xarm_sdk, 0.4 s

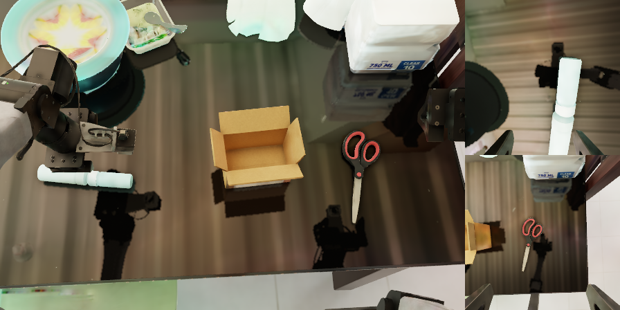R 273 -359 301, 45 -1 -89, -4 -100 0, 91. L 330 213 94, 11 -17 -98, -99 8 -13, 57. Camera -4 -4 858, 38 -5 -92, -6 -100 4
right.set_servo_cartesian([272.9, -359.2, 301.4, -179.8, -26.7, -2.2])
right.set_gripper_position(841)
left.set_servo_cartesian([330.4, 212.6, 94.0, -172.5, -9.2, -95.9])
left.set_gripper_position(530)

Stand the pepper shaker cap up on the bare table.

right.set_gripper_position(850)
left.set_servo_cartesian([317.1, 248.5, 76.5, -179.1, 2.8, -97.6])
left.set_gripper_position(522)
